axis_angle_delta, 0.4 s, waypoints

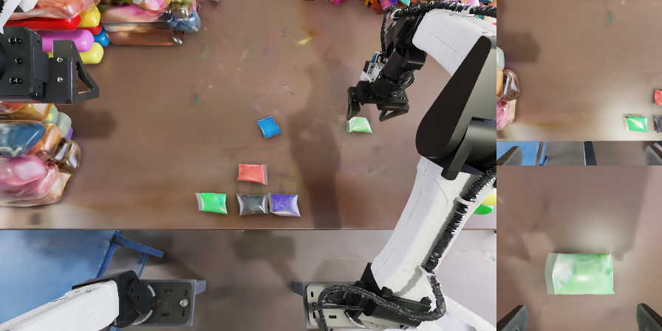R 431 -305 54, -4 0 -100, -3 -100 0, 84. L 275 260 315, 44 0 -90, 0 -100 0, 93. Camera 55 -1 549, 42 1 -91, 1 -100 0

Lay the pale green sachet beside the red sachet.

right position: 0.6 -0.1 -4.2; rotation: -0.09 -0.88 0.47 1.6; gripper: 8.4
left position: 0.0 0.0 0.0; gripper: 9.4
